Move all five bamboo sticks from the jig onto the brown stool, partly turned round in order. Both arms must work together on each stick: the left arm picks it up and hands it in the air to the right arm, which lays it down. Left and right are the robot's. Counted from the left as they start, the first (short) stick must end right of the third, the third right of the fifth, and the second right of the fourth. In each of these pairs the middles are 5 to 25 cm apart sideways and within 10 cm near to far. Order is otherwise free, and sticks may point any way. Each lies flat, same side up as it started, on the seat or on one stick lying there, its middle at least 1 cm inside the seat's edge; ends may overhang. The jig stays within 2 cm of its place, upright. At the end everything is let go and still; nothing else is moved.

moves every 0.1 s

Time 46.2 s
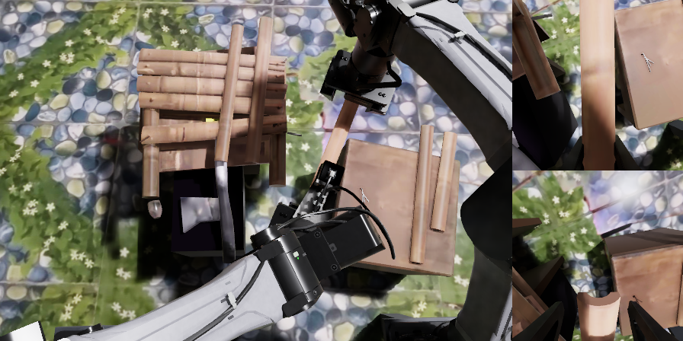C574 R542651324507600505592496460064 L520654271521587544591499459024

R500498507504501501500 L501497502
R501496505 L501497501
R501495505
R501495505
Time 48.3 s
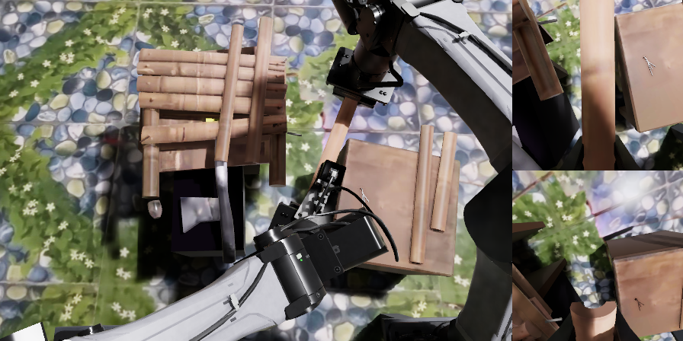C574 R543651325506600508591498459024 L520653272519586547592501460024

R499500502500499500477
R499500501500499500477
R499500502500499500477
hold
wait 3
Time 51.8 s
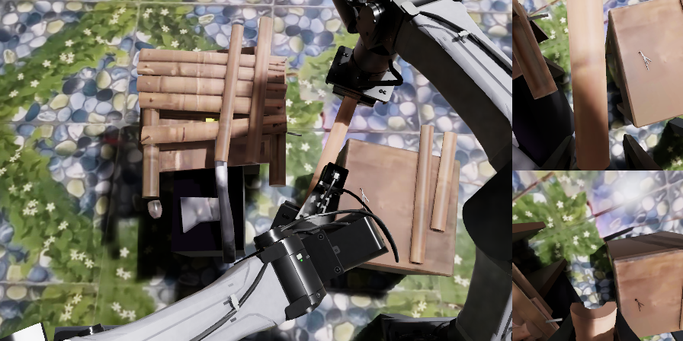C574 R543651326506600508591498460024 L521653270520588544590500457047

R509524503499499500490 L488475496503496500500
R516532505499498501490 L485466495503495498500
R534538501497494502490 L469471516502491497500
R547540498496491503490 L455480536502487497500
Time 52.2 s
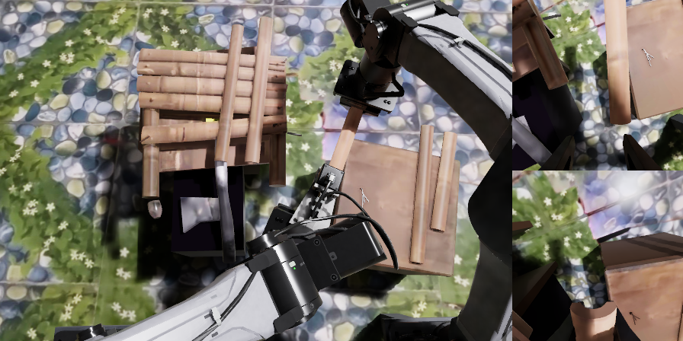C574 R550662324506600503592496461024 L517648271519587545592501460047

R555539494496488503490 L444494551501484498500
R556534495498486504490 L437505554499485500500
R542531499501486505490 L441510549498488499500
R529529503502486505490 L448507548500490497500
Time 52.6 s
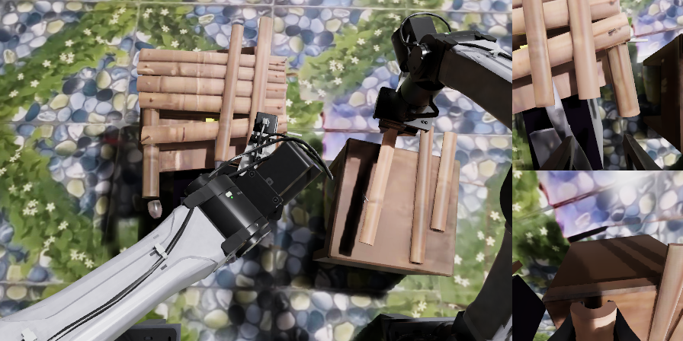C574 R570677319504600495595495468024 L496649289507588546598503480047

R513528506503489504490 L458505543501492496500
R501531506503492503490 L466507537501495497500
R496527504502494502490 L480508524500498498500
R496521503502497502490 L489508517
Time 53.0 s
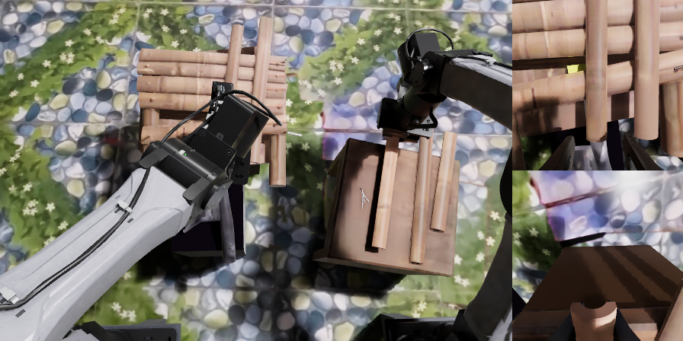C574 R573686320502600496597497475024 L484651300503589546599503489047

R496512505502498501490 L498503510501501497500
R496507504 L501499508502501496500
R497503502 L502498507502500496500
R497501501 L502499507502500497500
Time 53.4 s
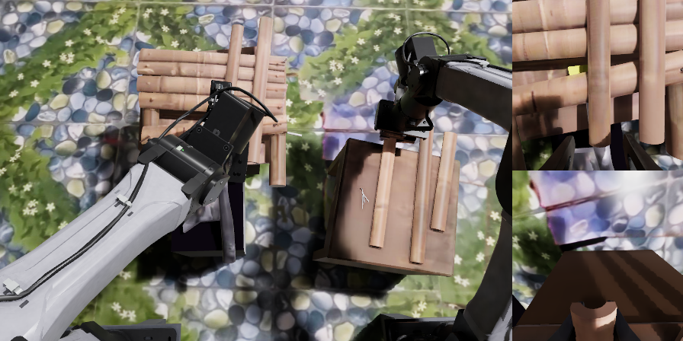C574 R573689321502600497597497475024 L484652301503589545599502488047

R497500500 L501499506502500497500
R497500500 L501499506502500497500
R497500500 L501499505502500497500
R497500500 L501500503
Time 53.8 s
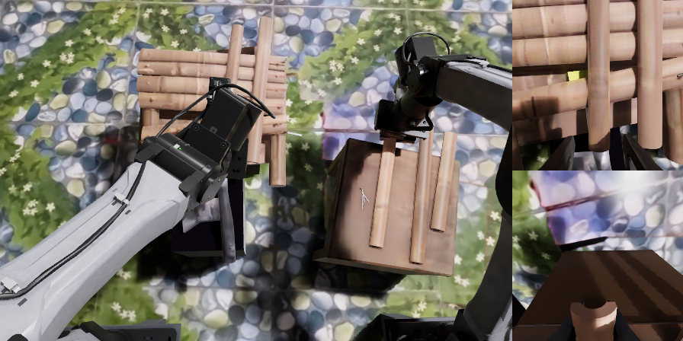C574 R572689321502600497597498475024 L484651302505588547599501489047

R497500500
R497500500 L499502499
R498500500 L498502498
L498503497
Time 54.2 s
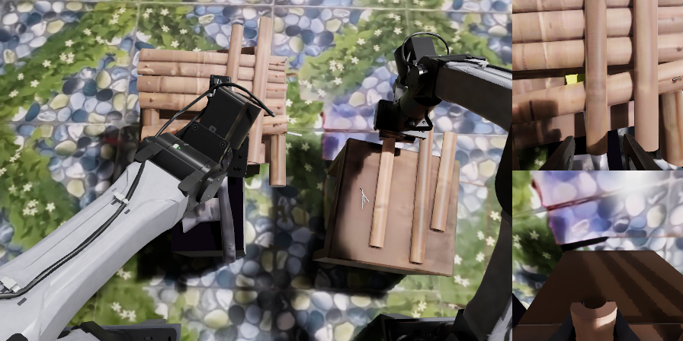C574 R572689321502600497597498476024 L485651303507588548599499488047

L498503497
L498502498
hold
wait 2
R500500500500500500514 L500508499
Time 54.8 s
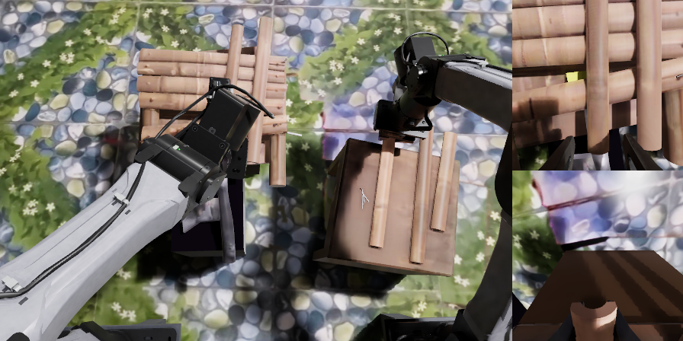C574 R572689321501600497597498476024 L484652303506588547599499488047

R500500500500500500511 L500516498
R500491500500500500509 L500520498
R500483499 L501520500
R500468499 L503515503
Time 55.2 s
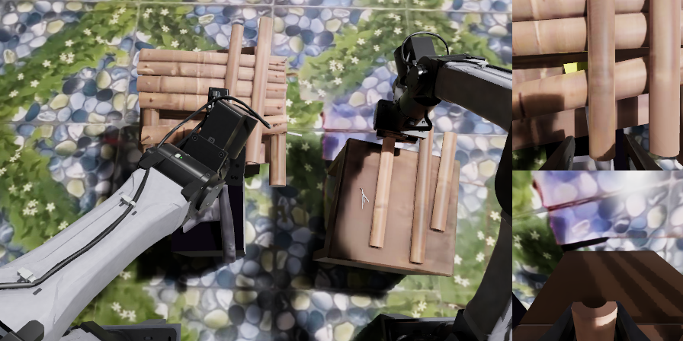C574 R572689321501600497597498476034 L483657301505589546599500488047

R500454499 L503511503
R491433501502502500500 L503506503
R483415505504503500500 L503503502
R466407505506507499500 L503503502
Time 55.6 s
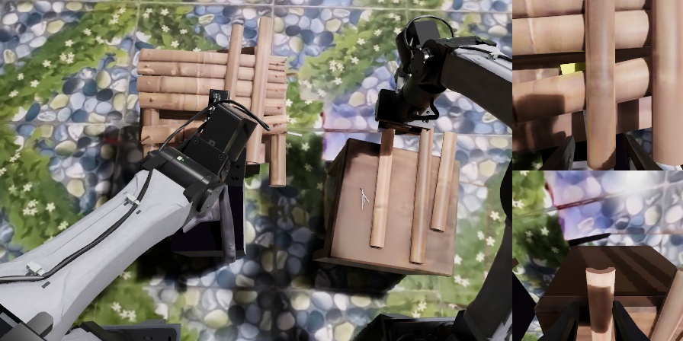C574 R568676323501600499597498477034 L484659302506588547599499488047

R456408502506510499500 L502503501
R451414495504513498500 L502503501
R453417491503515497500 L502503500
R463425490502516496500 L501503500
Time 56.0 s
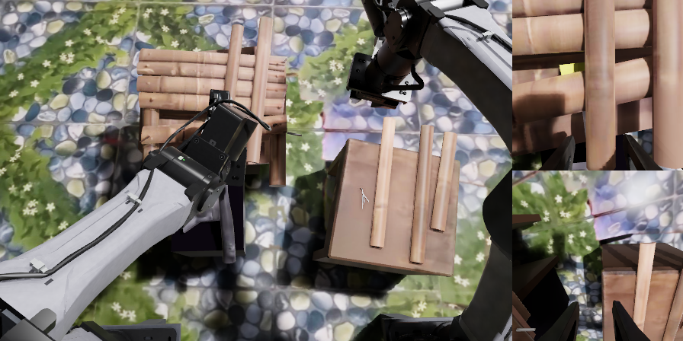C574 R550656327499600506596502473034 L484659302506588547599499488047

R475435489501516495500
R492457487498514494500
R503477486495512493500
R511494486494509492500
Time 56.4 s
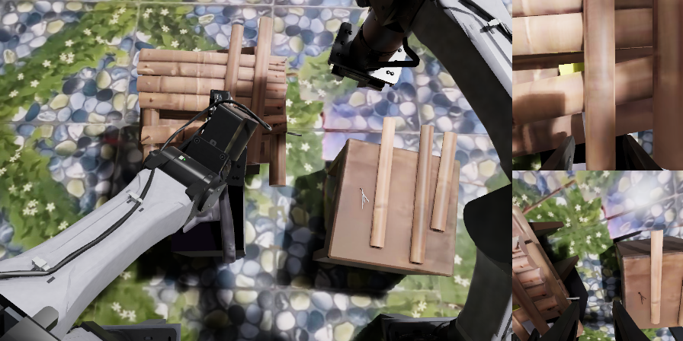C574 R539638327499599512593505463034 L484659302506588547599499488047

R513499489495506493500
R512497491497504494500
R511496494498504495500
R511495495498503495500
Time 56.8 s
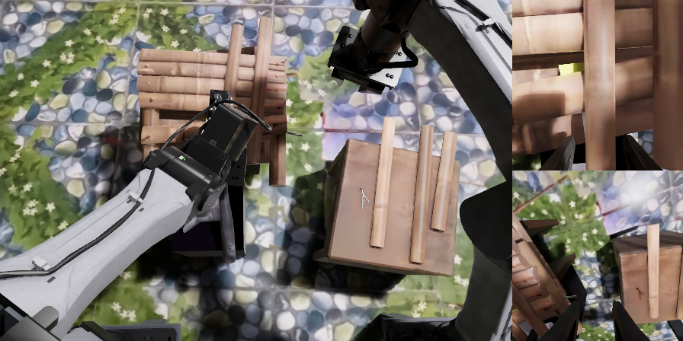C574 R540639326501600509592503462034 L484660302506588547599500488047

R511495495499503495500
R509495497499502496500
R506496498500502497500
R504496500
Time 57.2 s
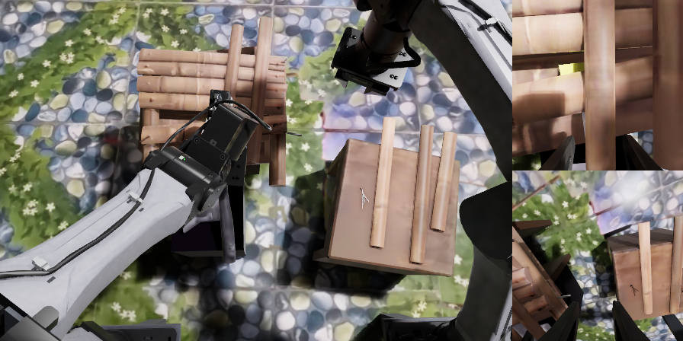C574 R542638325505600508591499460034 L484660302506588547599500488047

R502499500
hold
hold
hold
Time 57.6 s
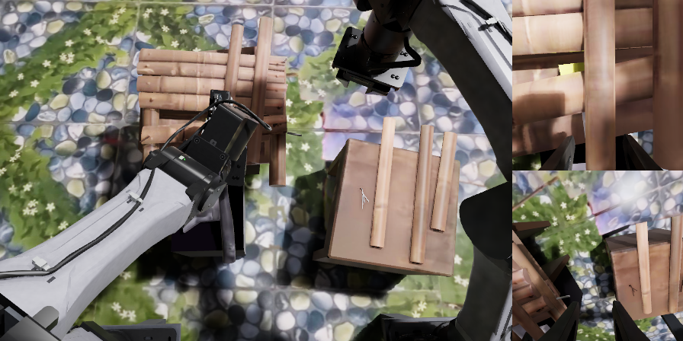C574 R542638325506600508591498459034 L484660302506588547599499488047

R500499501500500501531 L500499500500499501460
R500500501500500501531 L500499500500499501460
R499499501500500501517 L500499501500499501473
R500499501 L499499501500499501479
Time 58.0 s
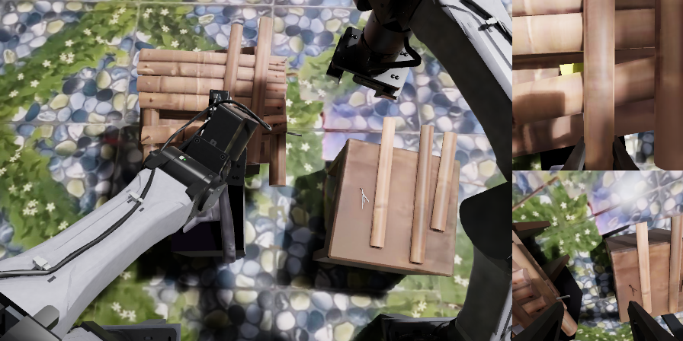C574 R542638325506600508591498459064 L484660302506588547599500489022

R500500501 L500499501500500501479
R499500500 L500499500500500500479
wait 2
L500492500
L500484500
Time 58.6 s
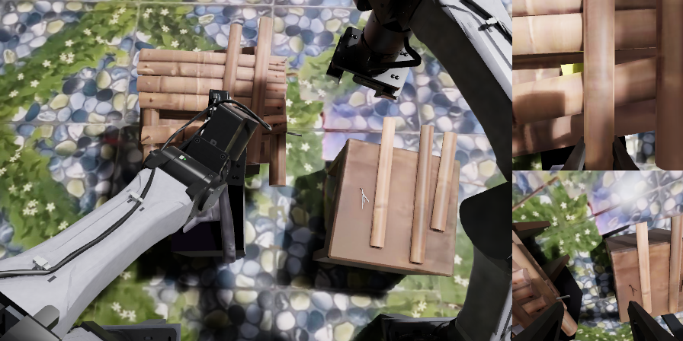C574 R542638325506600508591498459064 L483659302505588547599500489022

L504472497500501500490
L509462495501502500490
L527467480502506499490
L544475465503511498490
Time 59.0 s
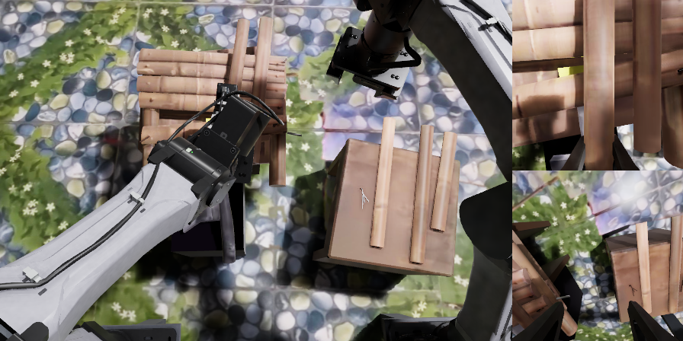C574 R542638325506600508591498459064 L486654301504589546599501488022

L555486454503513498490
L556492453503513498490
L552495456503511497490
L551497458503510497490
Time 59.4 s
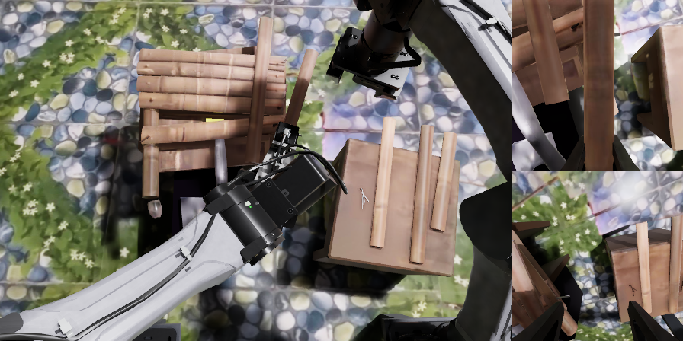C574 R542638325506600508591498459064 L508653283515588545595501468022

R500506501 L545498465503508498490
R501511502 L540499472503507498490
R501521503 L528497484503504498490
R500526505 L518496492503501498490
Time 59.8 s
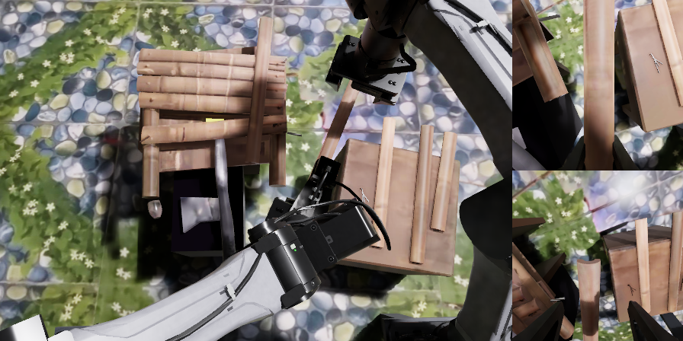C574 R543643323507600504591496459064 L519654273519587545591501459022

R499525507503499501500 L510495499502500498490
R499520510505500501500 L507494501502499498490
R499512511505499502500 L505494501
R499505510505499502500 L505494501
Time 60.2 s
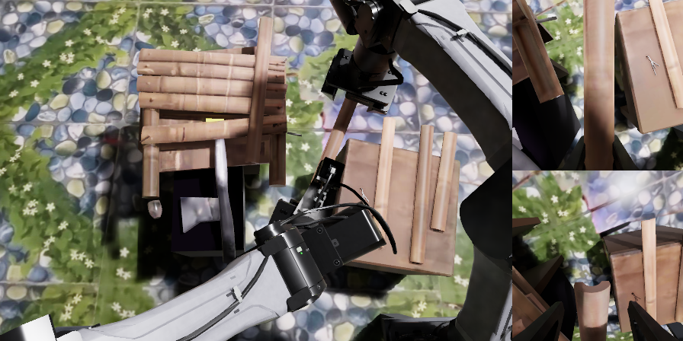C574 R543650324507600504591496459064 L520654273519587546592501460022

R499501509505499501500 L504495501
R499499506504499501500 L504495500
R499498504503499501500 L503496500
R500498503 L503497500
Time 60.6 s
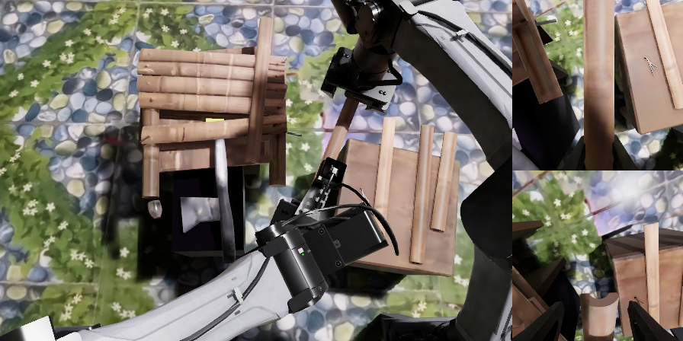C574 R543651325506600506591497459064 L521654273519587546592501460022

R500498502 L502497500
R500497502 L501498501
R500495502
R500494502
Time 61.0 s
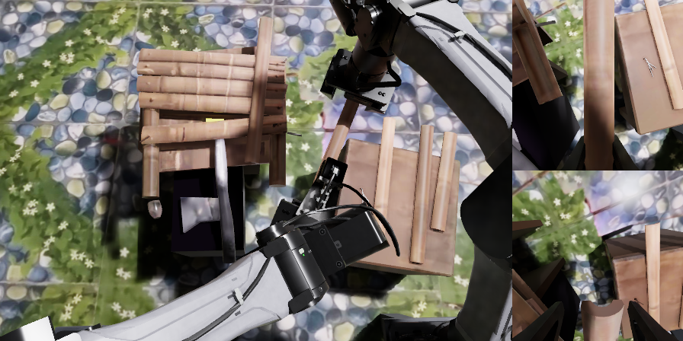C574 R543652325506600506591497460064 L521653273519586546592501460022

R501494501
R501494500
R501496500
hold
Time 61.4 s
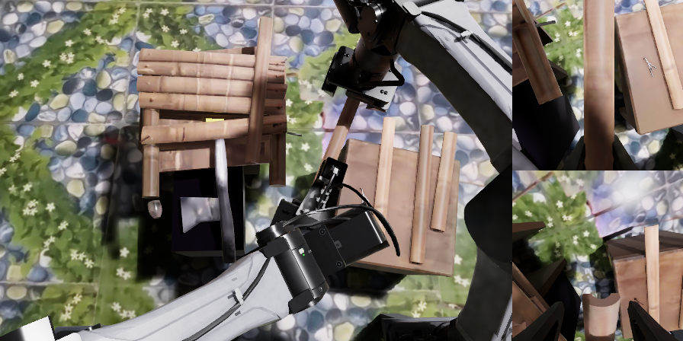C574 R543650325505600508591498460064 L521653273519586546592501460022

hold
hold
hold
R500501500500500500460
R500501500500500500460
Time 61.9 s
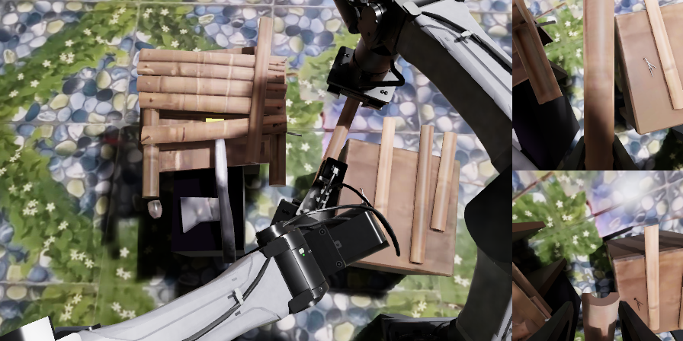C574 R543650325506600507591498460035 L521653273519586546592501460022

R500501500500500500460
R499500500500500500475
R499500500500500500479
R499500500500500500479
R499500501500500500479
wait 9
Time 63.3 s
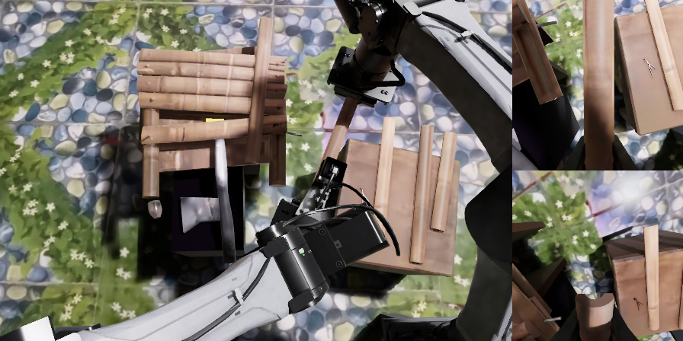C574 R543650325505600508591498460021 L521653273519586547592501461022

hold
L501500499500501499527
L501500498499501499527
L500500498499501499522
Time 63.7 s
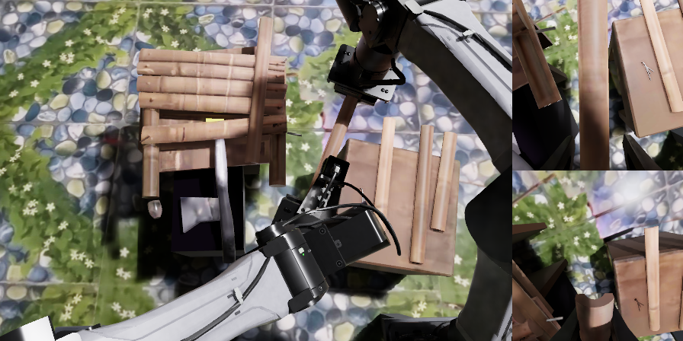C574 R543649326505600508591499459021 L522653274521585548591500459047

R501503499 L497502497
R501503498 L496502497
R501503498 L496502497
R501510500 L494495493
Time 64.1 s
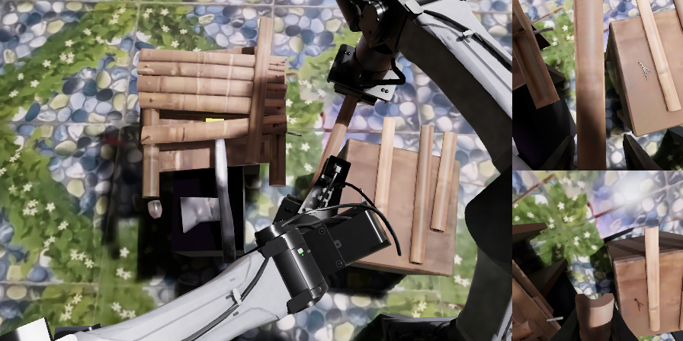C574 R543649326505599509591499459021 L522652274522585547591499459047

R502517502 L492488489
R513528502498499499490 L486481490499497502500
R524540500496497499490 L481478491498496503500
R548546493494494500490 L469491515497490504500
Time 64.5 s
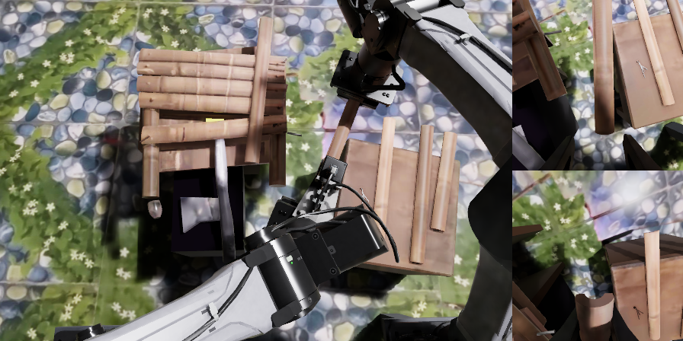C574 R547656326505600507592498460021 L519646272523585547591498459047

R564544490495491501490 L459502538497485504500
R572539487496488502490 L452511557497481503500
R572528489499485504490 L449515563496480503500
R557520495503484505490 L460518552496485503500
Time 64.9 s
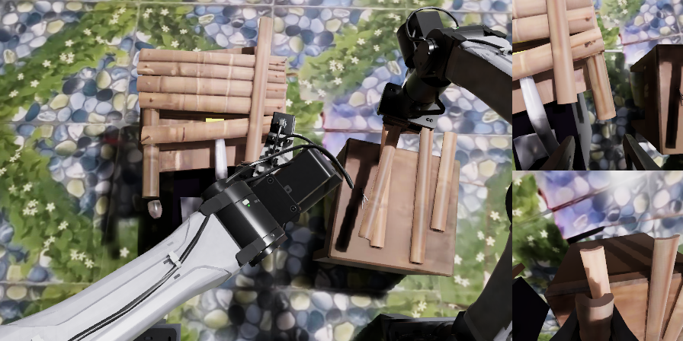C574 R570672319505600495593494463021 L506646287513586549597498478047

R545520498504484504490 L472520544496489503500
R524524500504487503490 L487515532497494502500
R507527502504489502490 L496508525499497500500
R497527502503492502490 L502504516
